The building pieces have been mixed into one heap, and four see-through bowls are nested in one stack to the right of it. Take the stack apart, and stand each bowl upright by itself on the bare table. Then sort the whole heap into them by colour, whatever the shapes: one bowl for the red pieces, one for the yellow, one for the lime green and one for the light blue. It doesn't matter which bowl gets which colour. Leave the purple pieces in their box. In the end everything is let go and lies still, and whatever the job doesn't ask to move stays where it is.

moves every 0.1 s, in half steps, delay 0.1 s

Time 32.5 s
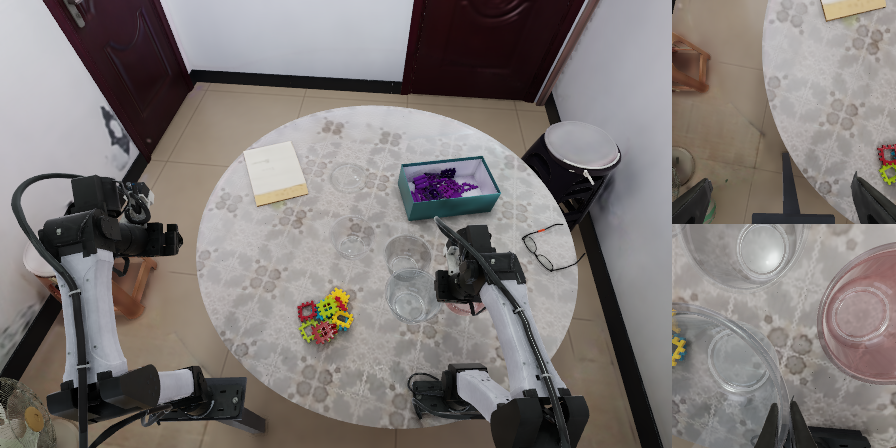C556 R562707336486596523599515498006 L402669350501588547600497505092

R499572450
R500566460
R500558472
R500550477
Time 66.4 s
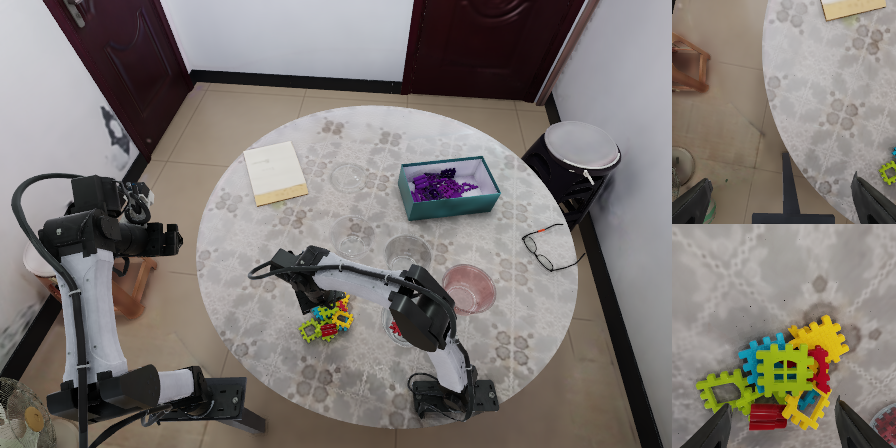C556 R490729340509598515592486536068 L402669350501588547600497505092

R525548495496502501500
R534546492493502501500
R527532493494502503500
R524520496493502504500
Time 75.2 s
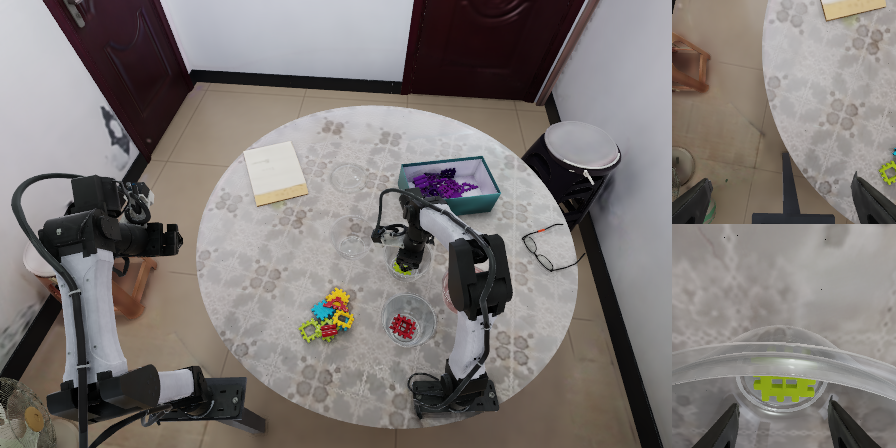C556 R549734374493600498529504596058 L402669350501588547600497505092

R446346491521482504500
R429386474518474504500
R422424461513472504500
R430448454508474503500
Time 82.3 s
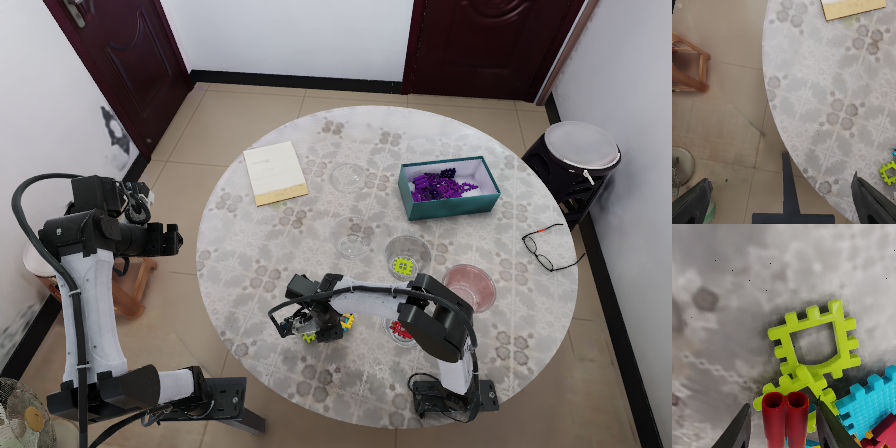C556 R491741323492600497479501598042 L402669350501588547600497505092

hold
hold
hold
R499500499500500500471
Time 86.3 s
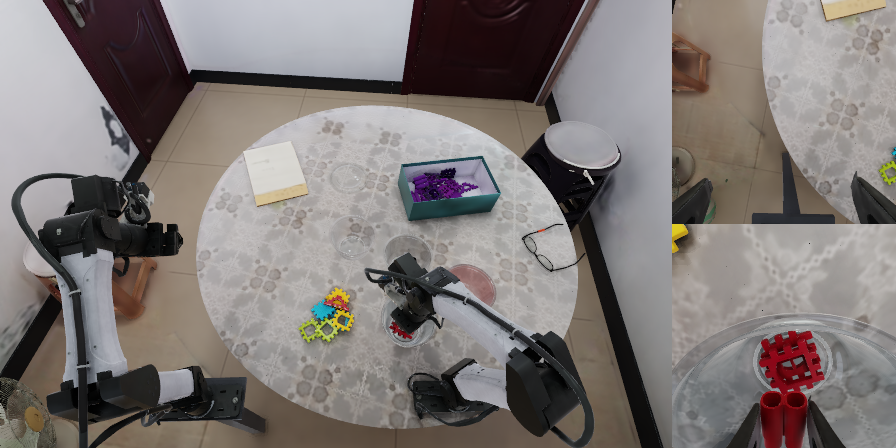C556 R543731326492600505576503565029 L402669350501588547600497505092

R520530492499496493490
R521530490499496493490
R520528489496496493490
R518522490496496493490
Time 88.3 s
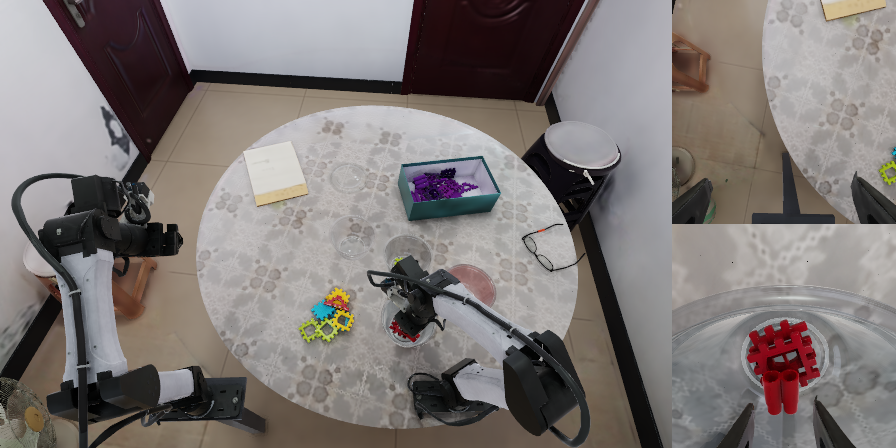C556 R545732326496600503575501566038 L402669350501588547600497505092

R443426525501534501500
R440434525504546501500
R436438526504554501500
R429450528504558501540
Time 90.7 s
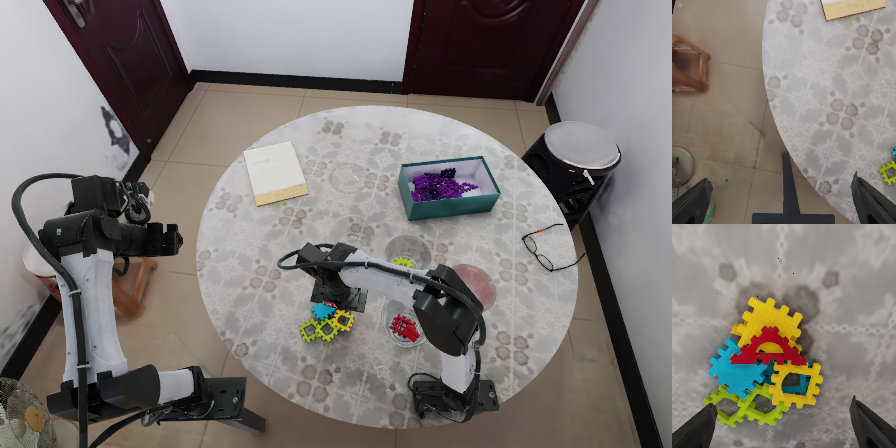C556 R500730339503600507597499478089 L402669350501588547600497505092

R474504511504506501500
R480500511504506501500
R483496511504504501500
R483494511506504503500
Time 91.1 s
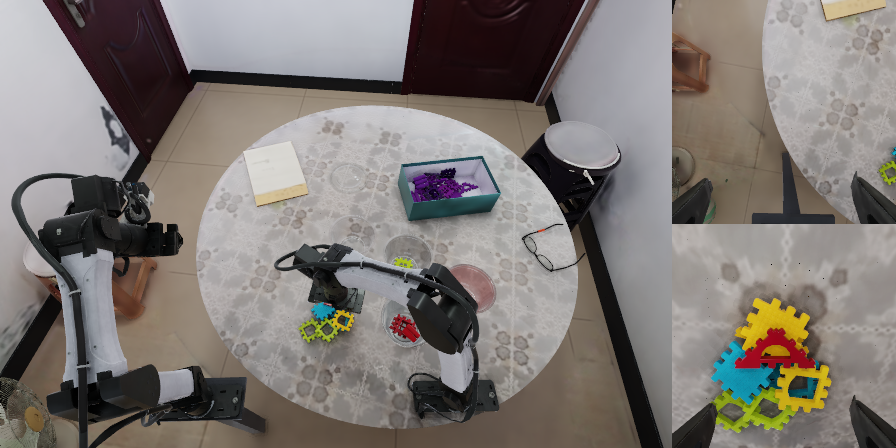C556 R499731339504600507597498476089 L402669350501588547600497505092

R484494510
R486496508
R489496506
R493498504
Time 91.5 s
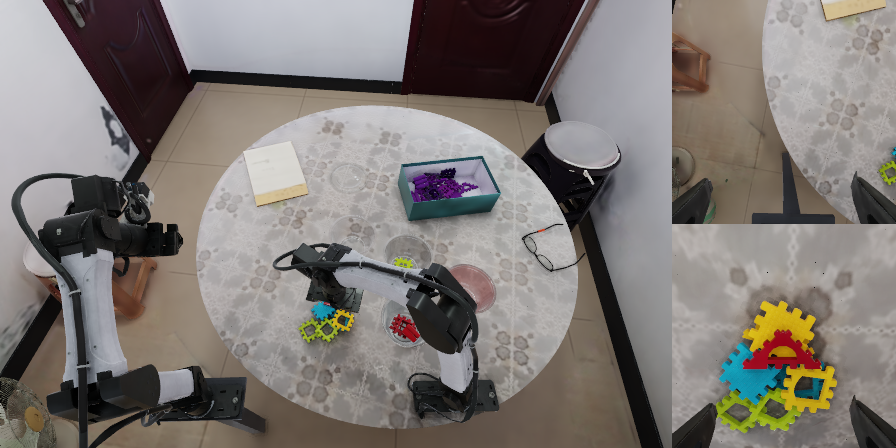C556 R497731340503600509597500475089 L402669350501588547600497505092

R497500503
hold
hold
hold
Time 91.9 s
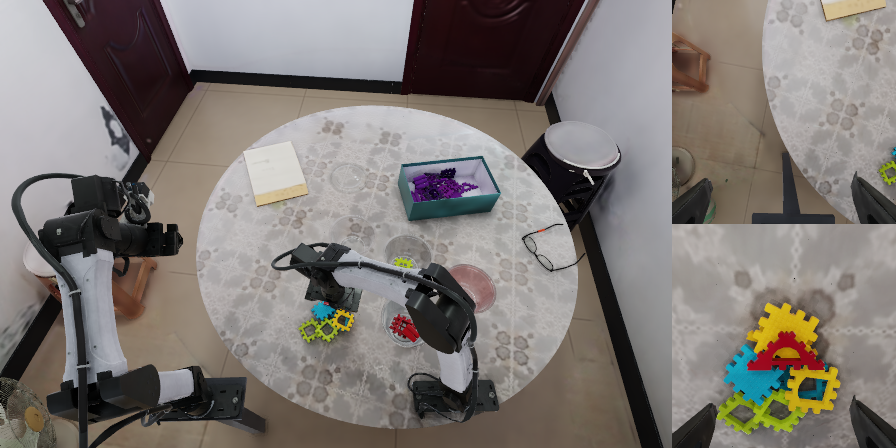C556 R497730340503599510597500474089 L402669350501588547600497505092

R506520500
R511534500500502500500
R523546495496504496500
R534550489494504491500
R530546490494504494500
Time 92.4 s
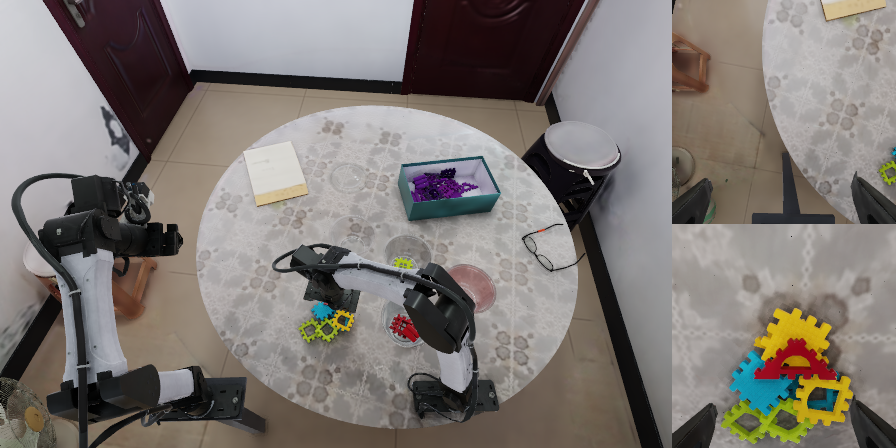C556 R495734341500599512597503474089 L402669350501588547600497505092

R530538490494504494500
R528532492494504494500
R523528497494504494500
R517526500494502494500
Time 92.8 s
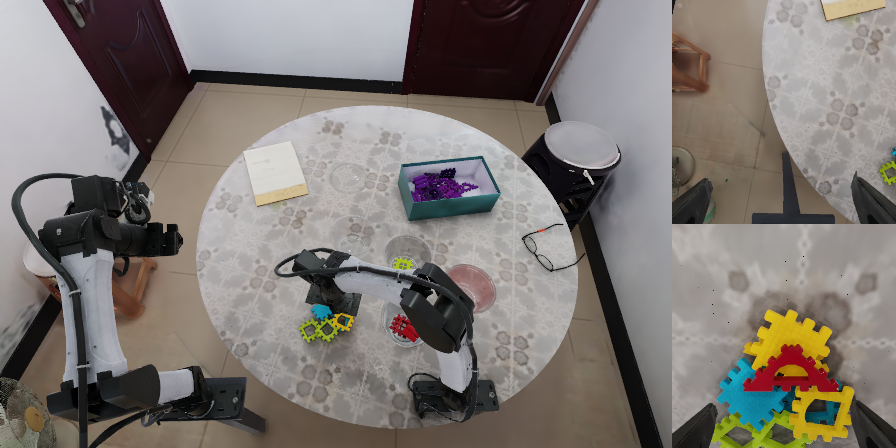C556 R496737341500599512596503474089 L402669350501588547600497505092

R514524503494502494500
R508520506496502496500
R507512507
R506506509
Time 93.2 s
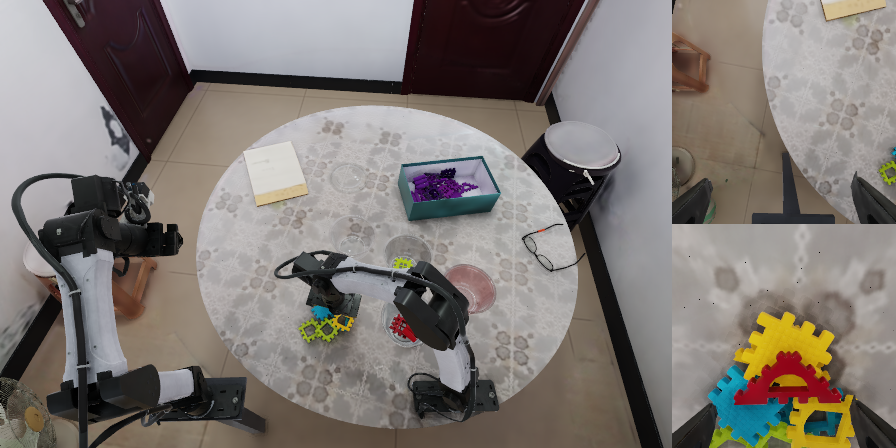C556 R497741340503599510596500474089 L402669350501588547600497505092

R504500510
R506498509
R506500509
R506500509
R504500507
R503500503
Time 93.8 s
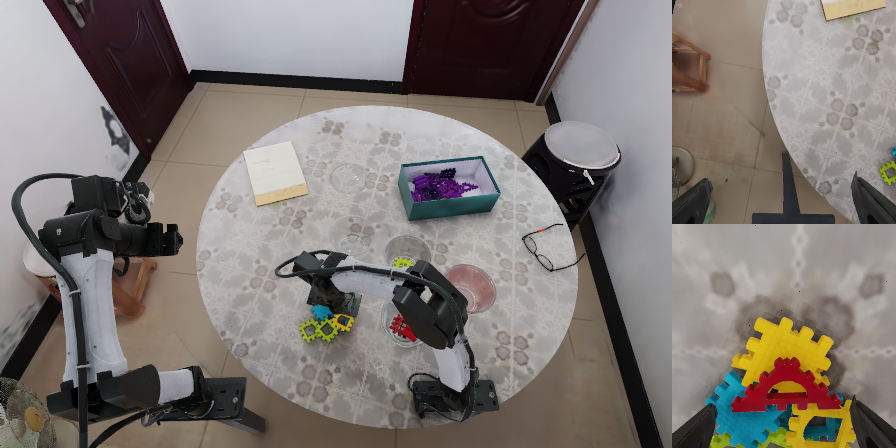C556 R497741341503599510596500473089 L402669350501588547600497505092

hold
hold
hold
R500500500500500500467
R500500500500500500467
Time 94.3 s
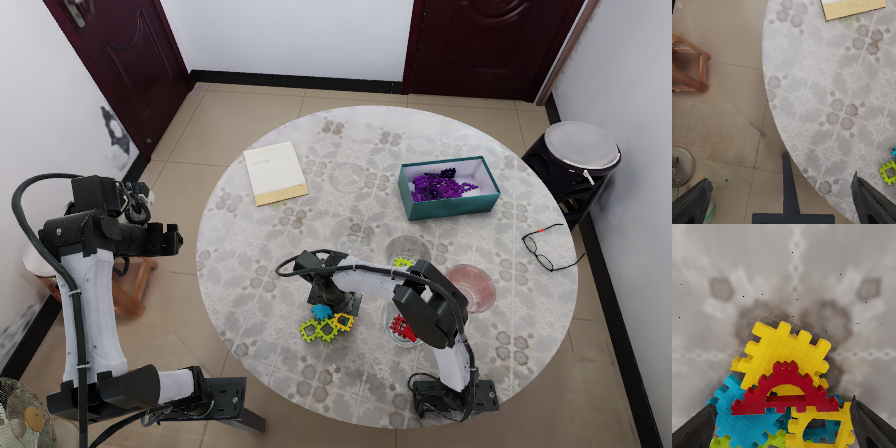C556 R497741342503599510596500472081 L402669350501588547600497505092

R500500500500500500484
R500500500500500500487
R500500500500500500487
R500500500500500500487
R499484501501500501490
R496466501503500506490
R497450500503500503490
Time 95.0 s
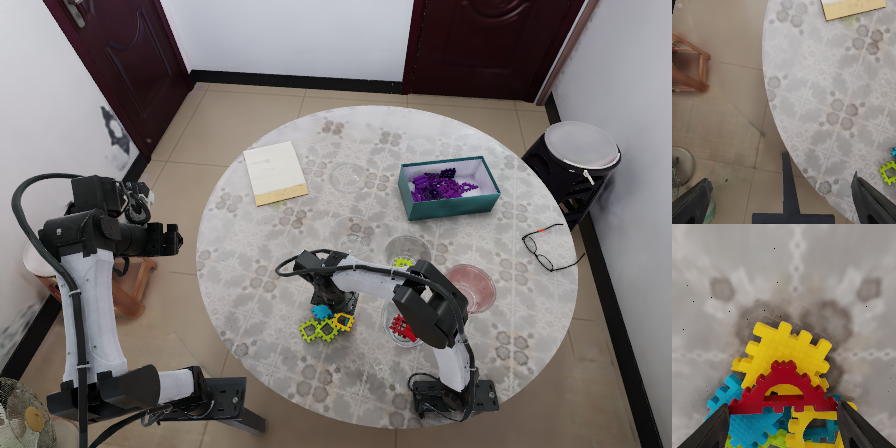C556 R497741342503599510596500472071 L402669350501588547600497505092

R501438499500500500490
R499444501
R494458503503500506490
R497470500
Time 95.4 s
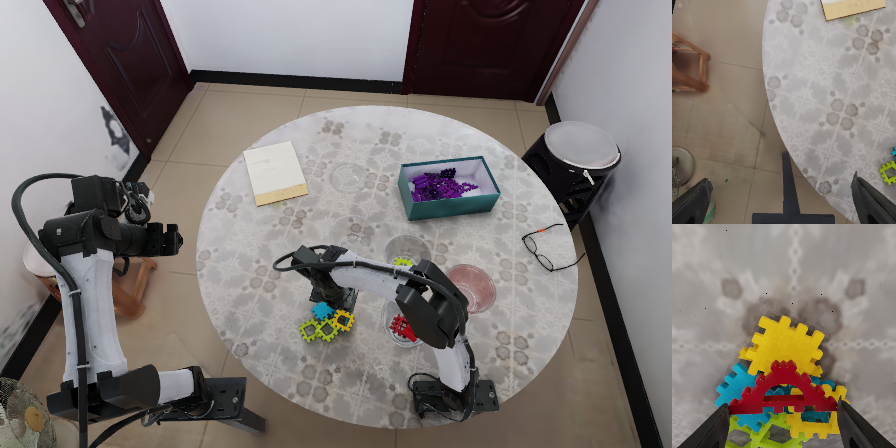C556 R497736342504600509596498472071 L402669350501588547600497505092

R500474500
R500474500
R499476499
R499478499
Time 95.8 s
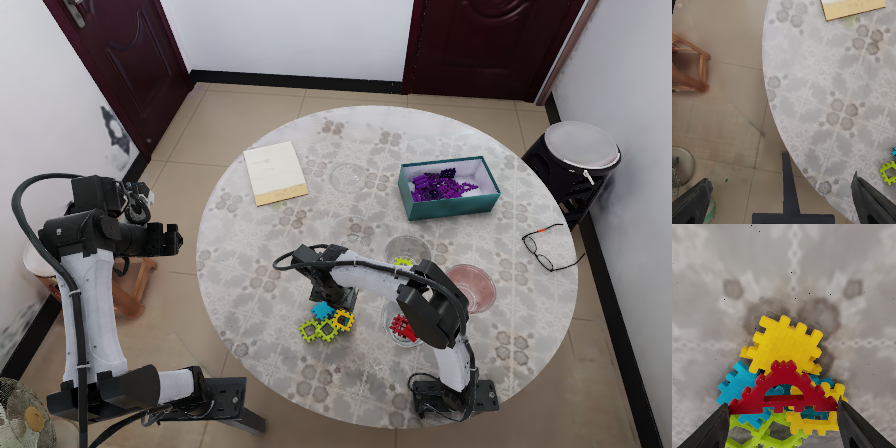C556 R497735342504600509596498472071 L402669350501588547600497505092

R497484500
R499492499
hold
hold
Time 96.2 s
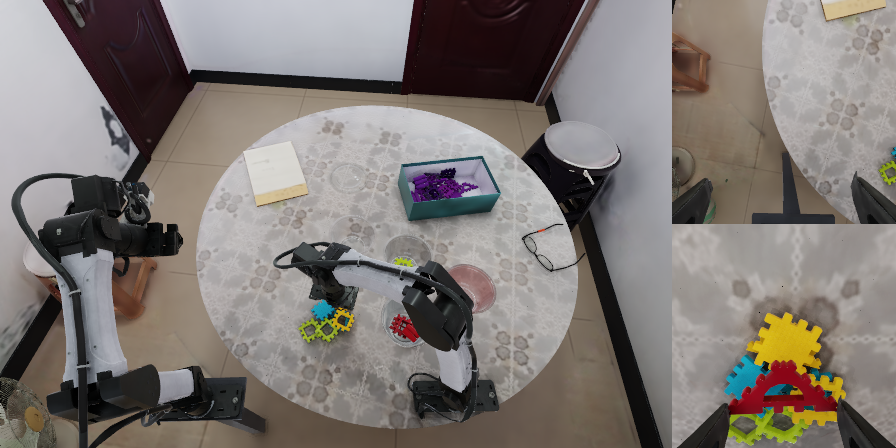C556 R497733342502600510596501472071 L402669350501588547600497505092

hold
R526486489497502497490
R548472478496504496490
R558466474496506496490
R574464469496510496490
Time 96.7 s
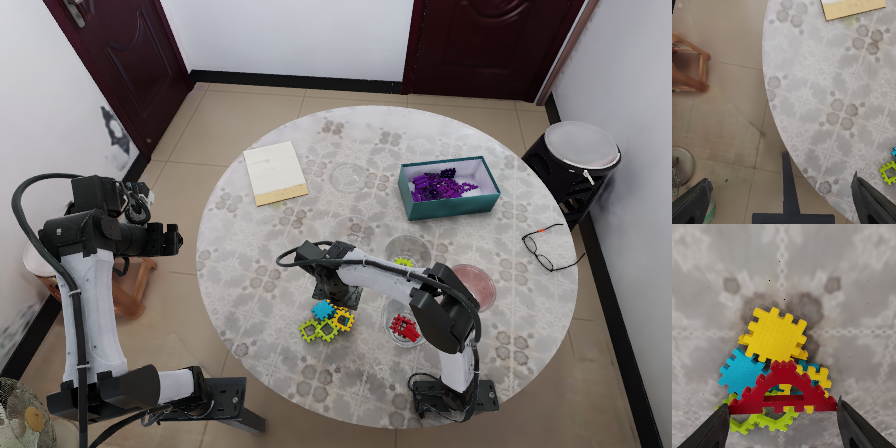C556 R500728340503600509596500471071 L402669350501588547600497505092

R587466465494514494490
R592470465494516494490
R586476468494516497490
R571490472493512496490
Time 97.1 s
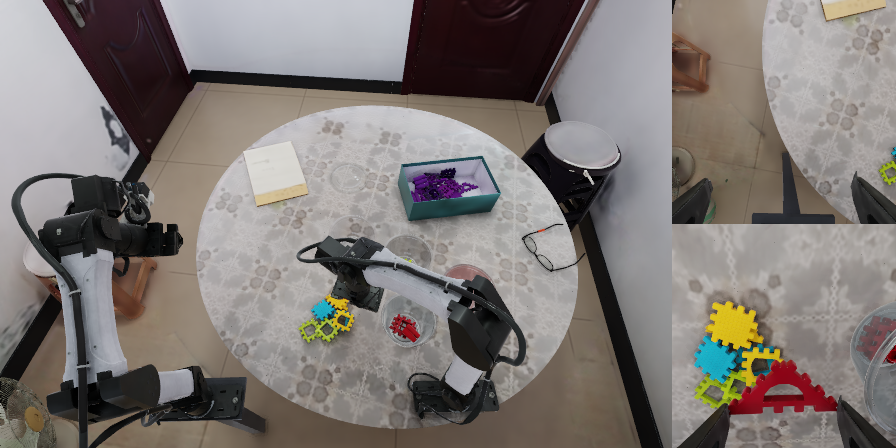C556 R513719336503600508594500466071 L402669350501588547600497505092

R572502471492512494490
R577506467492512494490
R574510467492512494490
R574518469494510497490
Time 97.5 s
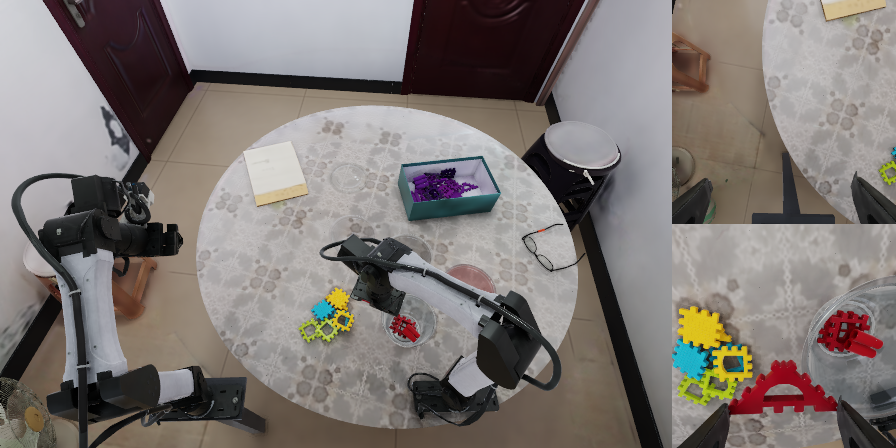C556 R524715333503600507591500459071 L402669350501588547600497505092

R579532469496510499490
R567534474494508497490
R552546476494504497490
R543560481494500497490
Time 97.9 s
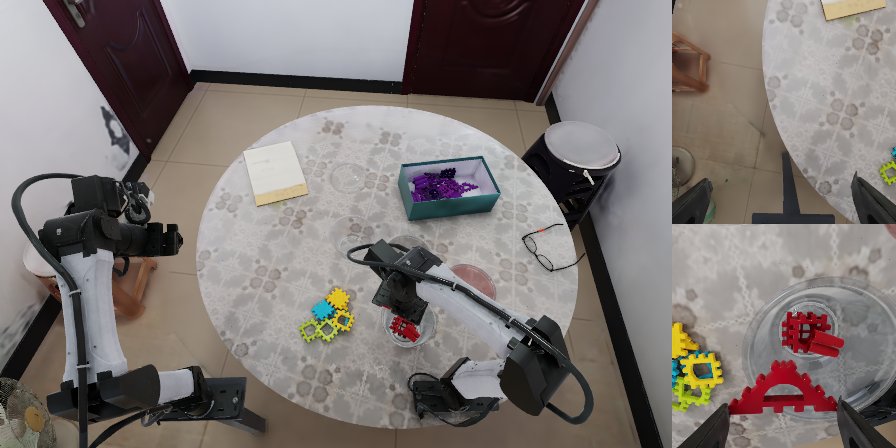C556 R536716329502600507588501453071 L402669350501588547600497505092

R544566476492500494490
R537554478492500494490
R524550485493498496490
R516546490
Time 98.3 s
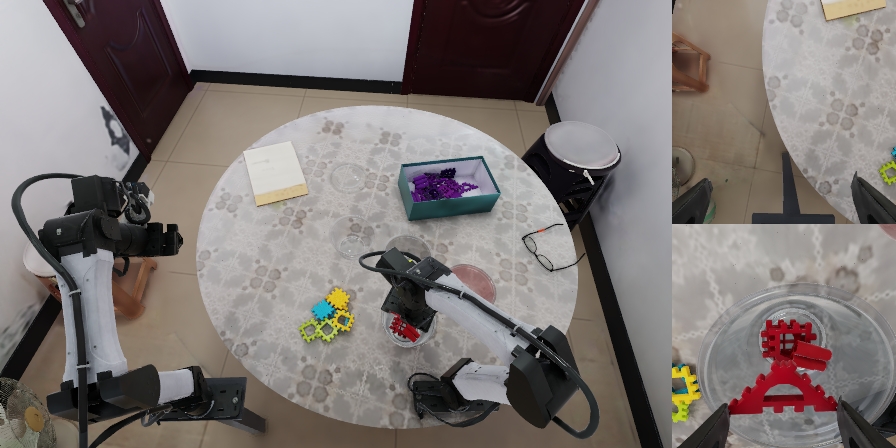C556 R541723327503600506587501452071 L402669350501588547600497505092

R513546490494498497490
R513542490494498497490
R513540487494500497490
R511538489494500497490
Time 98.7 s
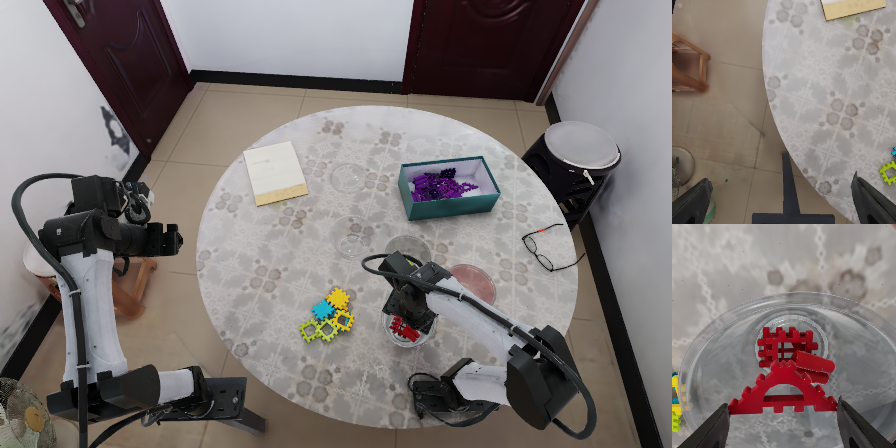C556 R542727327502600507588502452071 L402669350501588547600497505092

R511538489494500497490
R511536489496500496490
R511530489494500494490
R510524487493500496490
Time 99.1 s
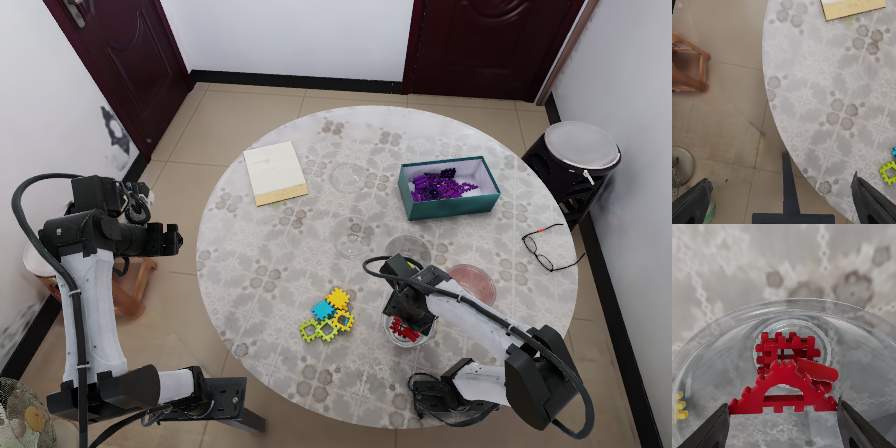C556 R542729327501600508588503452071 L402669350501588547600497505092

R509522489493500496490
R509522489494500494490
R509522489494500494490
R510518490494500494490
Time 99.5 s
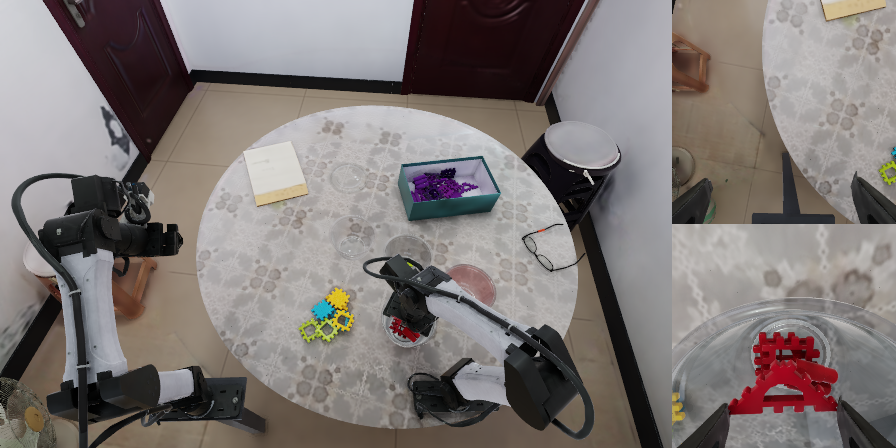C556 R543730327501600507588502452071 L402669350501588547600497505092

R507514493
R503508497
R503504500
hold
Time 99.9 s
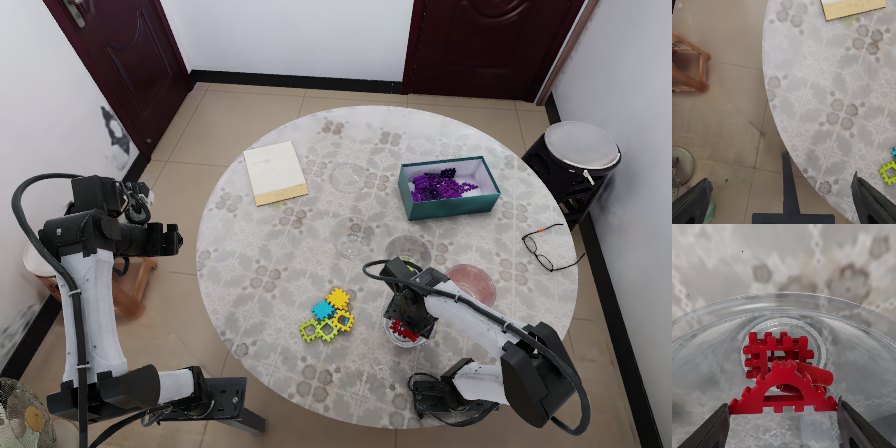C556 R543732326503600505588500452071 L402669350501588547600497505092

hold
hold
R494480511507500504514
R486458523511500509508
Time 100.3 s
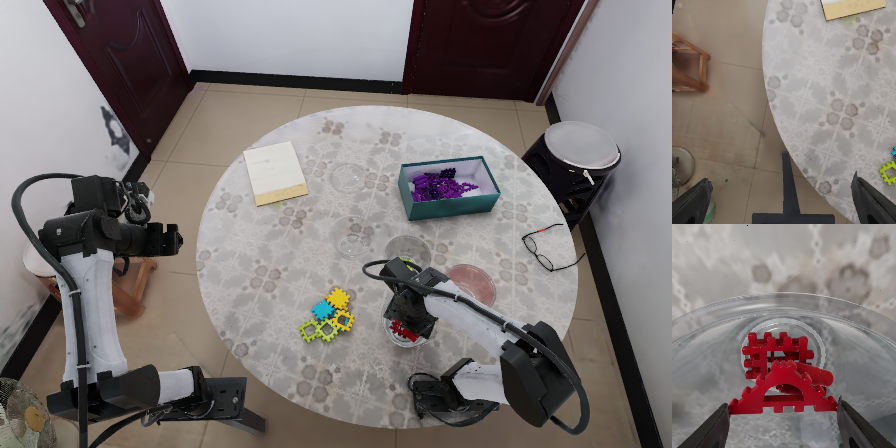C556 R543732326503600505588500452072 L402669350501588547600497505092

R483418520511502506500
R479378518508502503500
R450380535514508500500
R422398552518514499500
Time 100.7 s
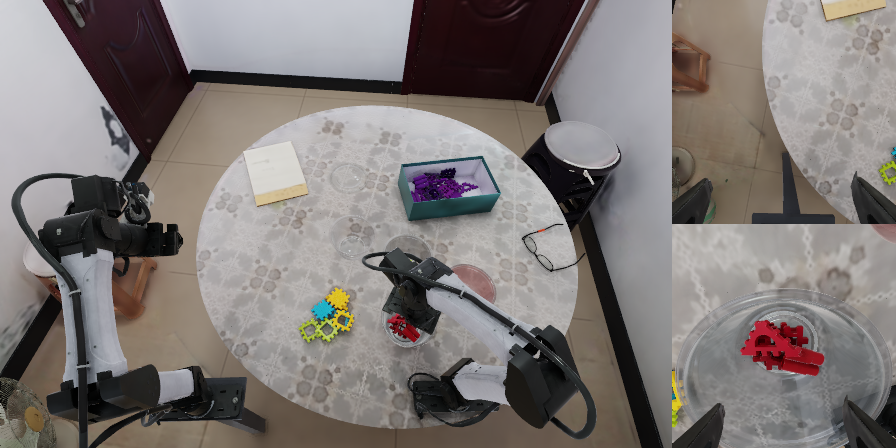C556 R542721327504600505588499452079 L402669350501588547600497505092

R413444555514516497491
R419476552514520497491
R425490549516520499495
R440488539514516500500
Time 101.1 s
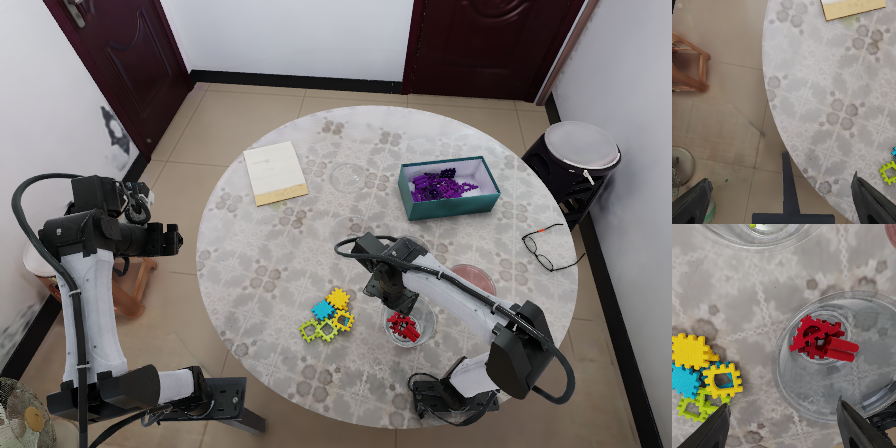C556 R529714335507599510585499448071 L402669350501588547600497505092

R440496539514516500500
R435504542514514500500
R422514546514514500500
R423522545513516499500
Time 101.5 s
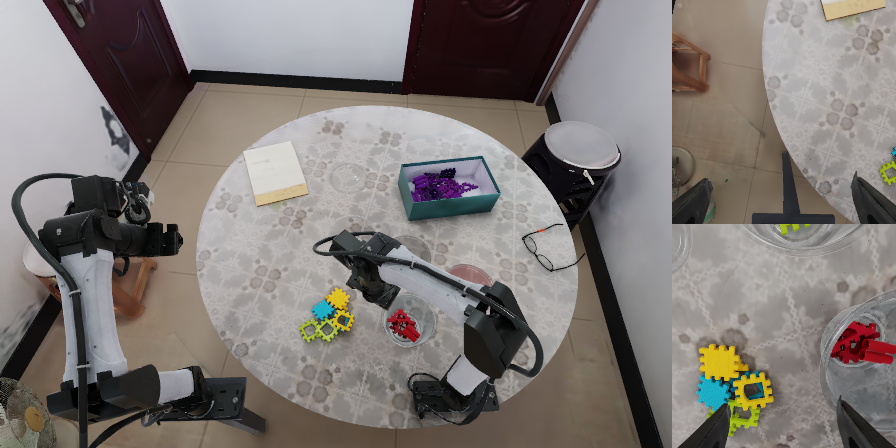C556 R520717341510598514582500443070 L402669350501588547600497505092

R425524543516516499500
R432524539516516499500
R450512529511512500500
R462514524508510500500
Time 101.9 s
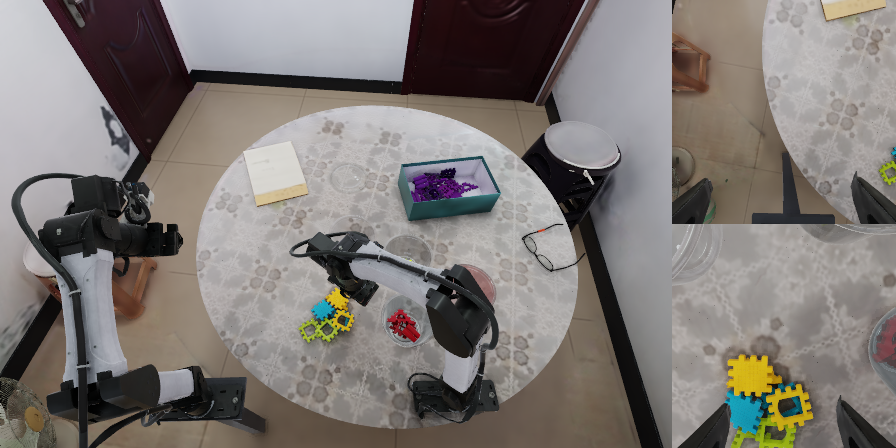C556 R510724347514597518579499438070 L402669350501588547600497505092

R466514520508508500500
R466518517506504500500
R470516513
R470510513506502500500
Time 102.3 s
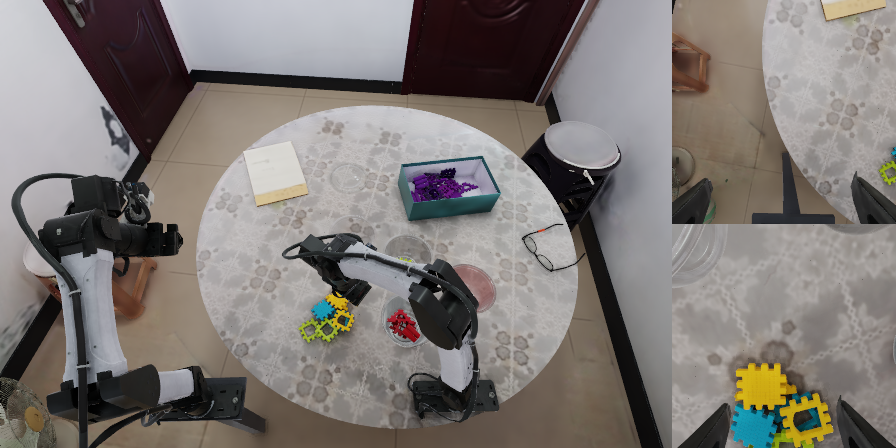C556 R507729349517597518577498436070 L402669350501588547600497505092

R472506511506502500500
R473504510504502501500
R474504511506502503500
R474502511506502503500
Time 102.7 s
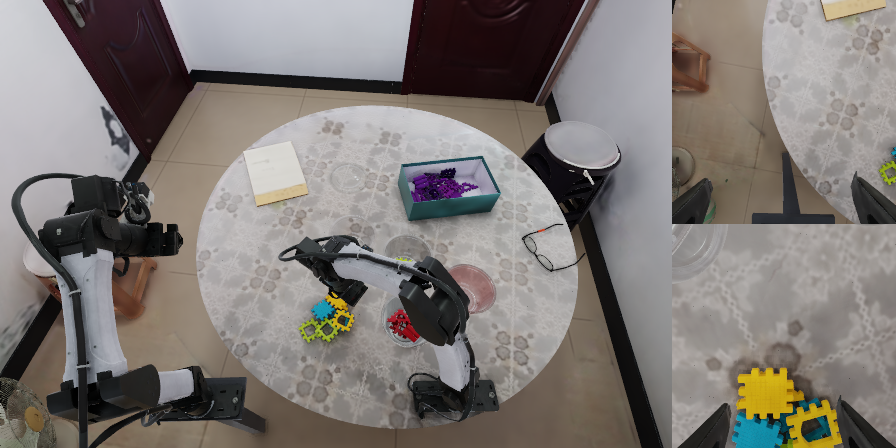C556 R505732350519597518576497435070 L402669350501588547600497505092

R474502511
R477498508
R479494507
R480490506
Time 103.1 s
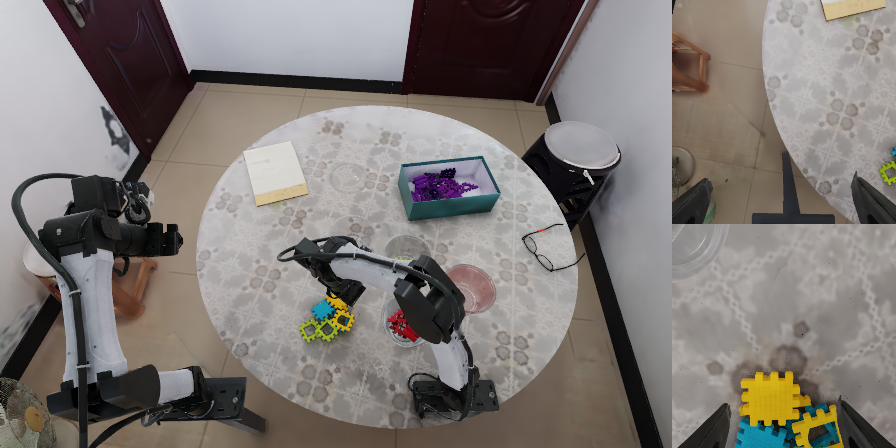C556 R504734350519597518576497435070 L402669350501588547600497505092

R480490506
R480490506
R484492504
R493496501
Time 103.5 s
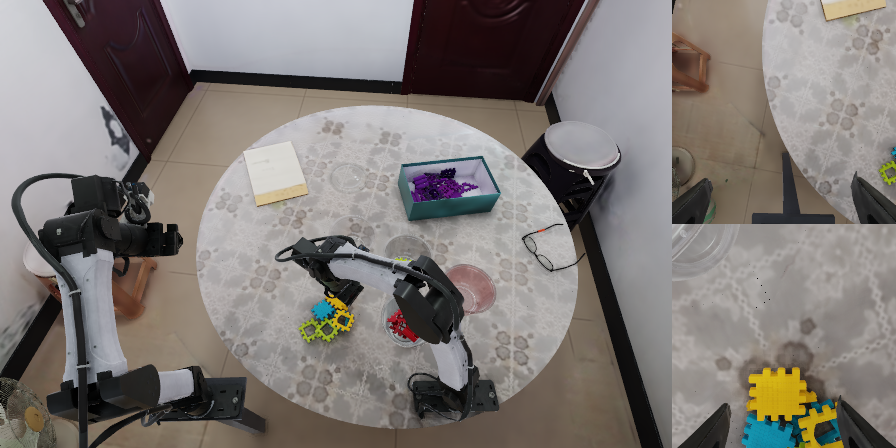C556 R502733351518596519576499435070 L402669350501588547600497505092

hold
hold
hold
R500520497
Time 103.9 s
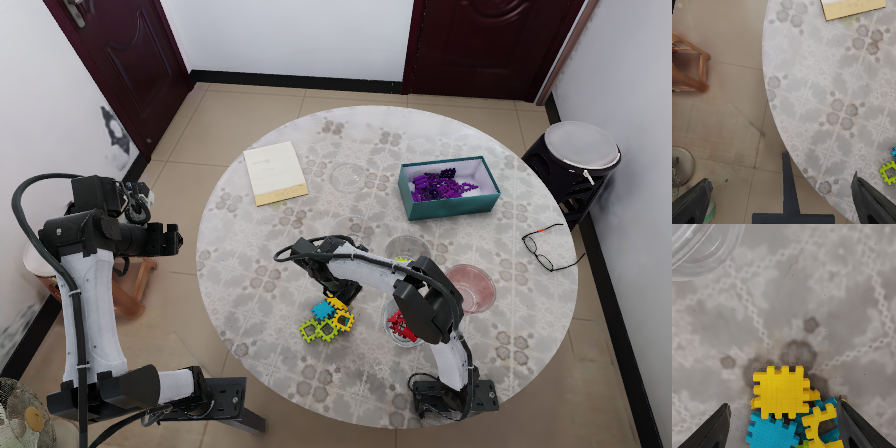C556 R502733351518596520576500435070 L402669350501588547600497505092

R503536494
R511548489
R524554479496500493500
R523548480496500493500
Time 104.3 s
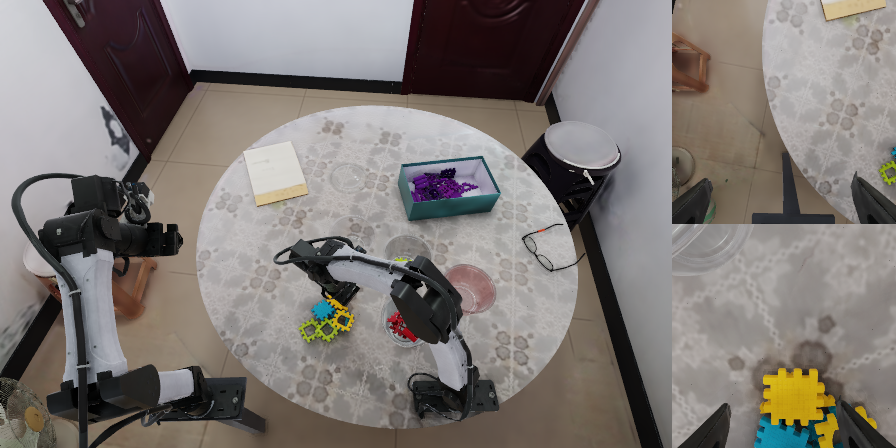C556 R500736352515596522576504435070 L402669350501588547600497505092

R521540482496500493500
R520532483494500494500
R516528487494500494500
R510526493496500496500
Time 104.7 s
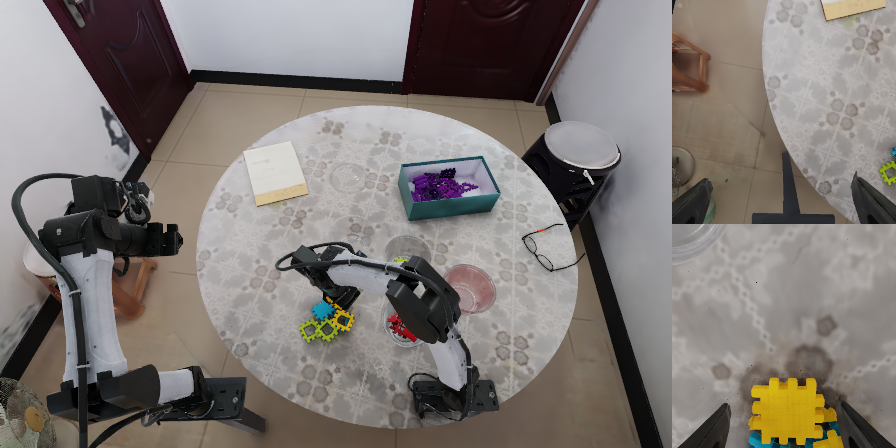C556 R501741351515596522576503435070 L402669350501588547600497505092

R507524496496500496500
R504522499496500496500
R506514497
R504508499
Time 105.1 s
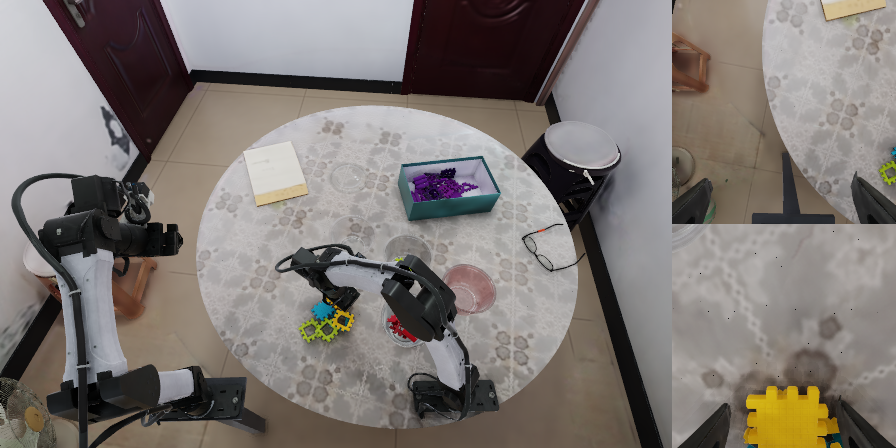C556 R501744351517596521576501435070 L402669350501588547600497505092

hold
hold
R501500501500500500467
R501500501500500500467
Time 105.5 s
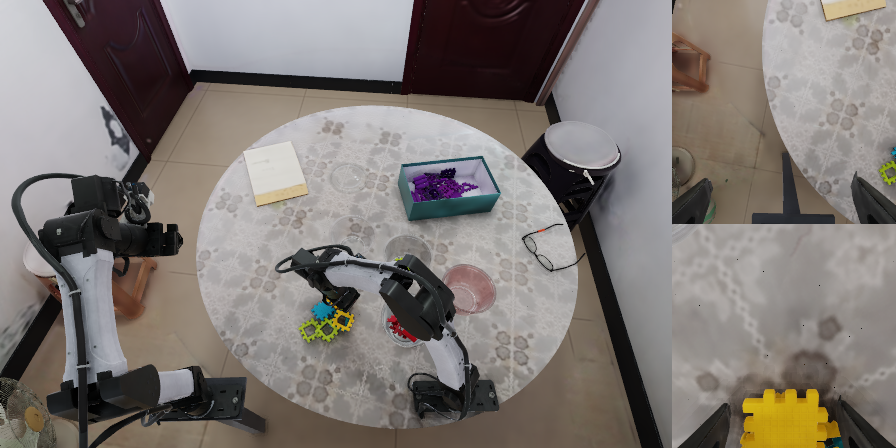C556 R501744351517596521576500435062 L402669350501588547600497505092

R501500501500500500484
R503500500500500500488
R503500500500500500488
R503500500500500500488
R501482501501500501490
R497464503503500506490
R497436503504500507490
R496408504504500507490
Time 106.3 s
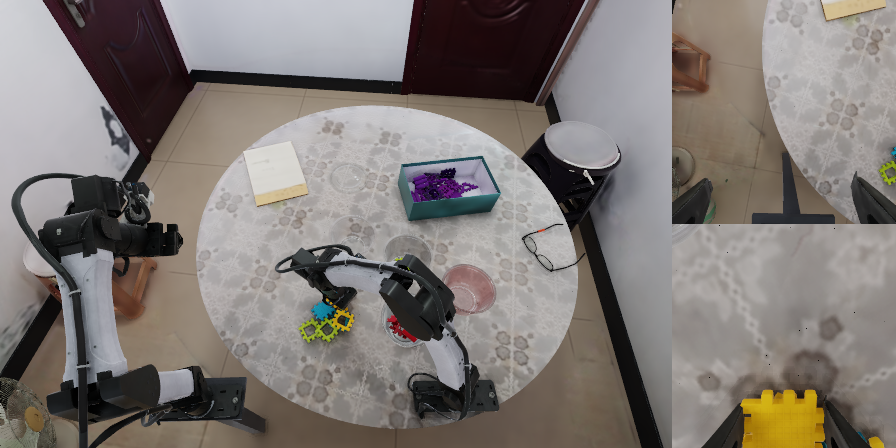C556 R501744351518596521576500435050 L402669350501588547600497505092

R498392518504492507490
R501392533503484509490
R508404542501470507490
R514412551500462506490
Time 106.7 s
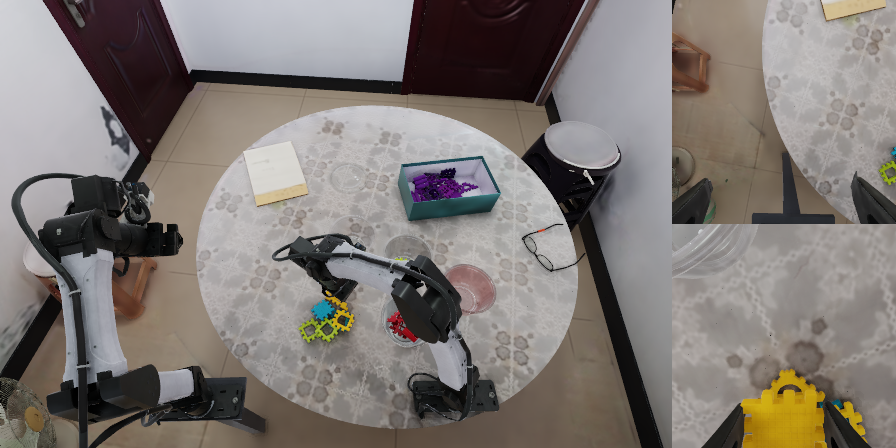C556 R501731353517596521578500438050 L402669350501588547600497505092

R514430554494454503490
R512446555490450501490
R512454561490446501490
R512462564489444500490
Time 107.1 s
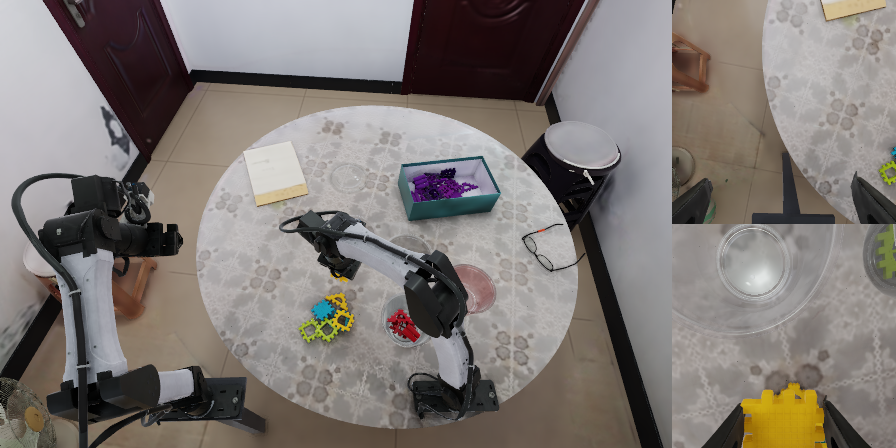C556 R503721363512597523589500454050 L402669350501588547600497505092

R514478565487444498490
R514488568487442501490
R514500568487442501490
R514510568487442501490
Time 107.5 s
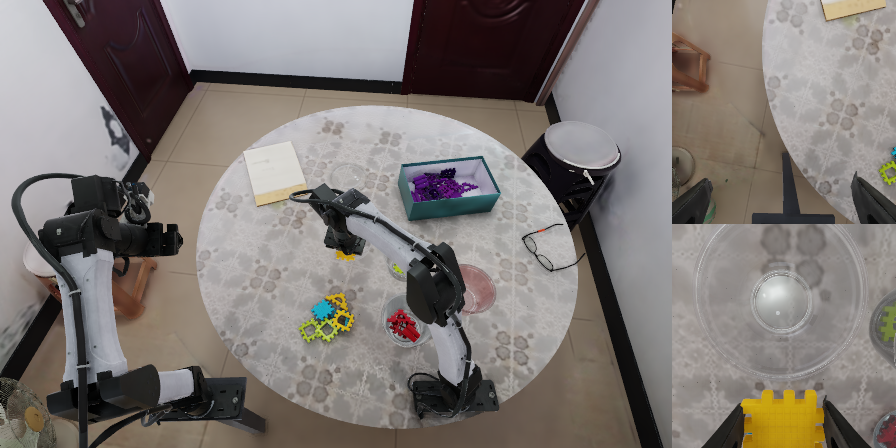C556 R506717376506597522597499476050 L402669350501588547600497505092

R508526568489442503490
R504536566493444504490
R505556551490454504490
R505564534490464504490
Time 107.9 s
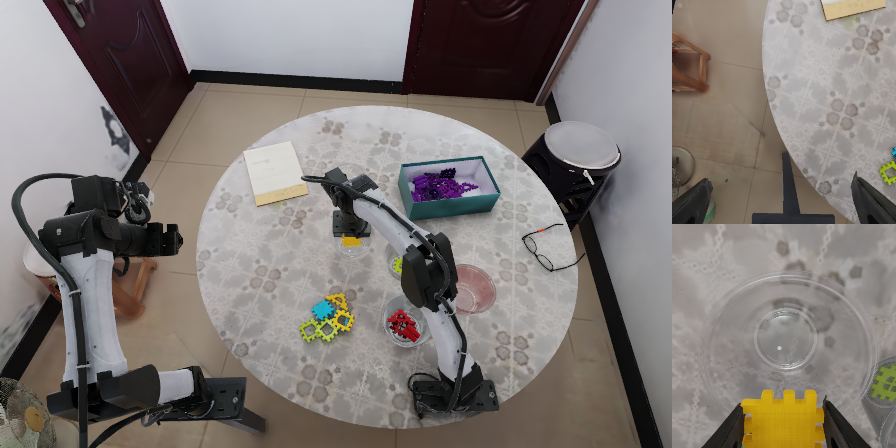C556 R509721388502598519600498501050 L402669350501588547600497505092

R506562520489472503490
R504546510491480503490
R503544506493488504490
R501544504494492503490
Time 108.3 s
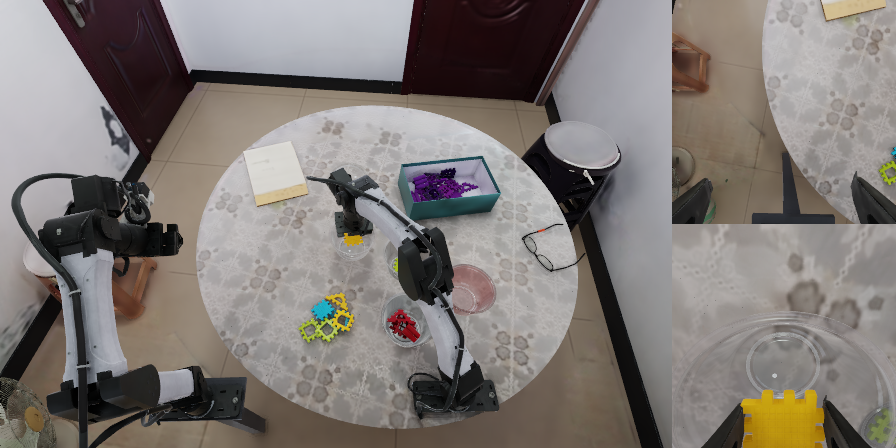C556 R509729393499598518599499513050 L402669350501588547600497505092

R504548499493496501490
R507550496490498501490
R509544494490498501490
R509538494491498503490
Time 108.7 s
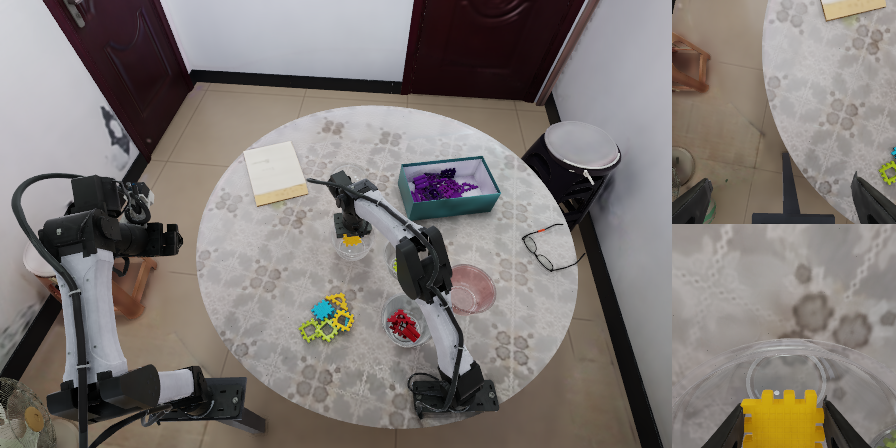C556 R508733395498598519599499515050 L402669350501588547600497505092

R509536494493498501490
R509538494493498501490
R507536493491498503490
R509532492490500501490
